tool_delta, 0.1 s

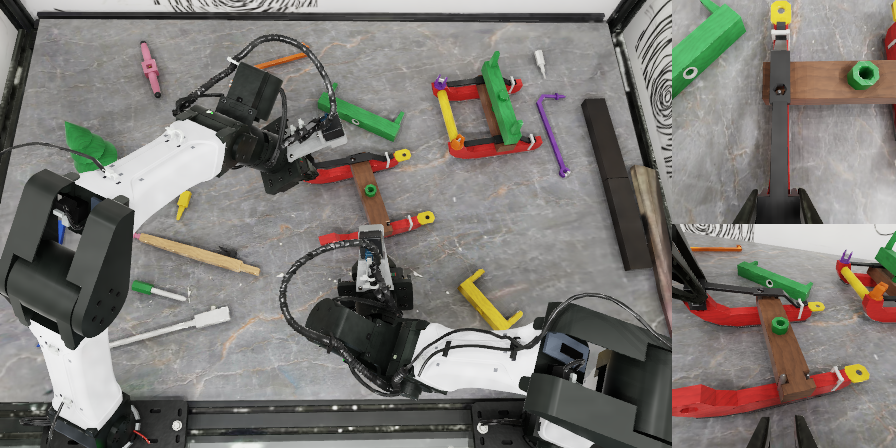R 71 781 257, 4 39 92, 99 -15 2, 15. L -30 788 400, 57 80 18, 27 2 -96, 23. Camera 853, 2 93 36, 100 -2 0

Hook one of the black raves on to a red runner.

R500500500500500500501 L498498505500506500498
